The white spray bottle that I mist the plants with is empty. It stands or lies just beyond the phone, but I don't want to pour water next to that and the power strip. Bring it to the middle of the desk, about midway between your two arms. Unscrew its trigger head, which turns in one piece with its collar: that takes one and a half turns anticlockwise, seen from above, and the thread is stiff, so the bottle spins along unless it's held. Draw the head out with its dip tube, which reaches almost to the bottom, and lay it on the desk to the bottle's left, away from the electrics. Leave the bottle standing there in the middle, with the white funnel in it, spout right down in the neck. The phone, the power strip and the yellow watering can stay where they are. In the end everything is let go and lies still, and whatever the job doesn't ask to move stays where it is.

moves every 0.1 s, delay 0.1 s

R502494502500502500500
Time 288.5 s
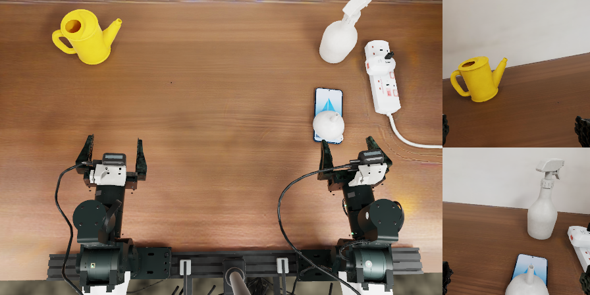C572 R564687313492507599600495509088 L441684312500505600597522499088

R504489505500503500500
R510475513501508500484
R514460519502512500484
R519443531503517500491
R524436540504521500500
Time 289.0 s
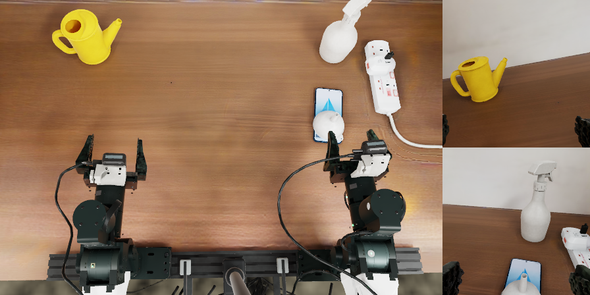C572 R566679319499508600600494501072 L441684312500505600597522499088

R524442552504524501500
R523449559504526501500
R519464565503526502500
R516473568504527502500
R510487568505527502500
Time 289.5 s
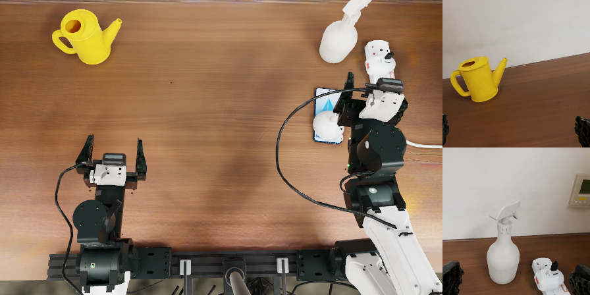C572 R572665345526507596596493475072 L441684312500505600597522499088

R506498567505527502500
R501513562505526503500
R498524557505526503500
R494537548505524503500
R492545541505523503500
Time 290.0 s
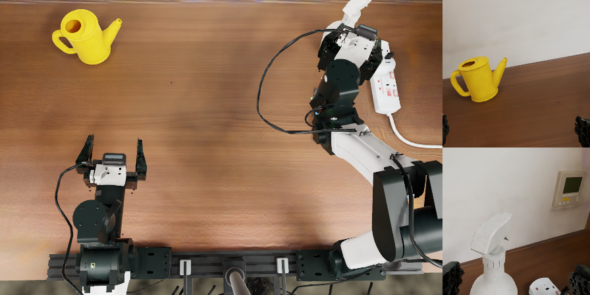C572 R571674373552503586586494448072 L441684312500505600597522499088

R492545530504521503500
R492542522504519502500
R495527513504515502500
R497518507504511502500
R499506503504507502500
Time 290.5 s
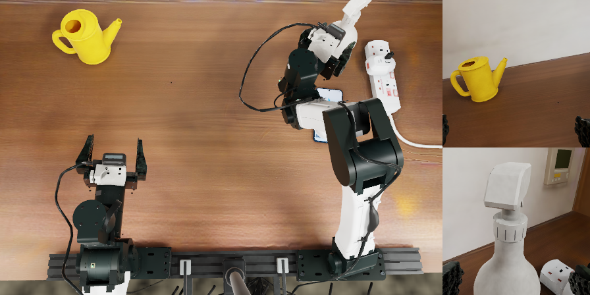C572 R568693383567502574574495433072 L441684312500505600597522499088

R498500503504505502500
R497498503503503502500
R496498504503502502500
R495499504503501502500
R495498504503501502500
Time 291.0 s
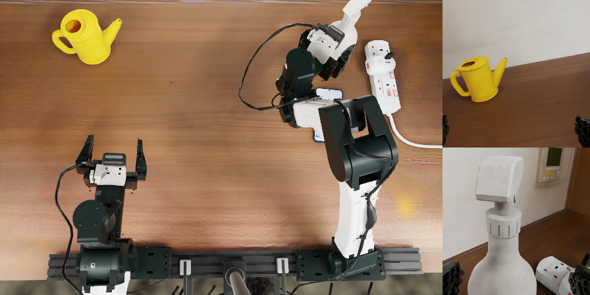C572 R568693383570502572572496430072 L441684312500505600597522499088

R496500503
R498500501
hold
hold
hold
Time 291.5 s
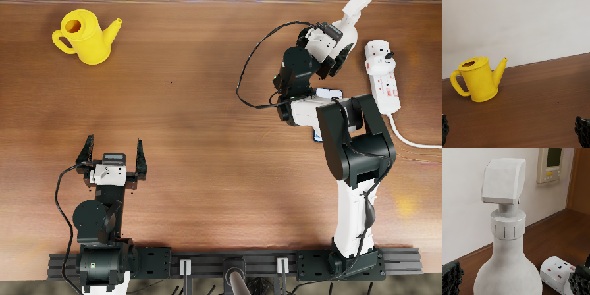C572 R568693383570501571571498430072 L441684312500505600597522499088

hold
R502502505
R505504510501499499500
R513508519502499498500
R519513527502499496500
R525513530501499495500
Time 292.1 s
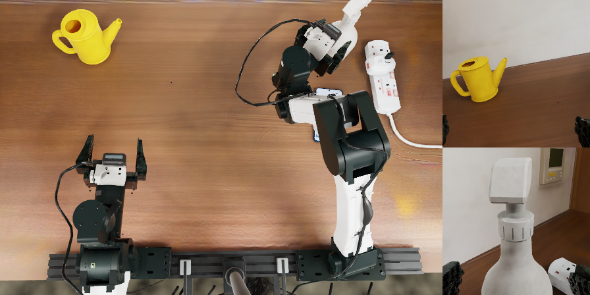C572 R568694388570498571571504430072 L441684312500505600597522499088

R527511530499499494500
R524504526499498494500
R521499524500497495500
R517499518499497495500
R514500514499497496500
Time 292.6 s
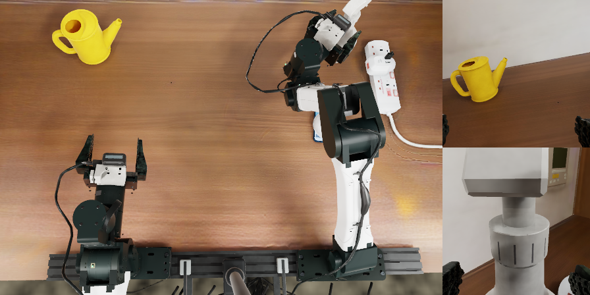C572 R577697397571494570571503429072 L441684312500505600597522499088

R509501509498498496500
R507500506498498497500
R506500504498499497500
R507499503498499497500
R507500503498499497500
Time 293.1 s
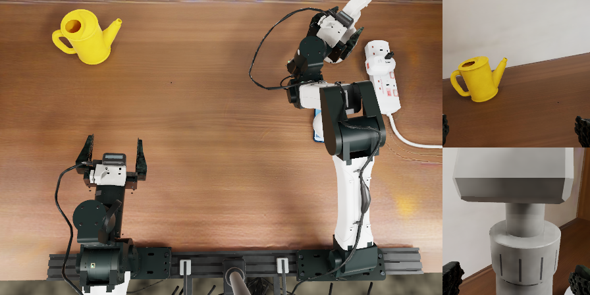C572 R578698399570493571571502430072 L441684312500505600597522499088

R507500502498499498500
R506500502
R504500501
hold
hold
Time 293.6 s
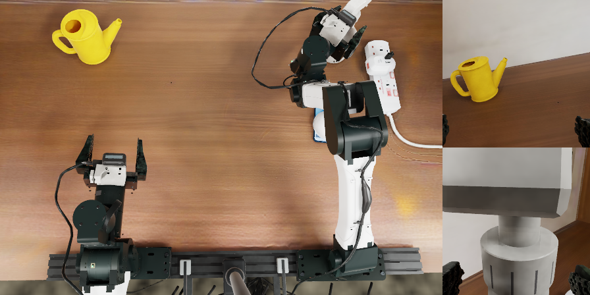C572 R579698399569493572572500431072 L441684312500505600597522499088

hold
hold
hold
hold
hold
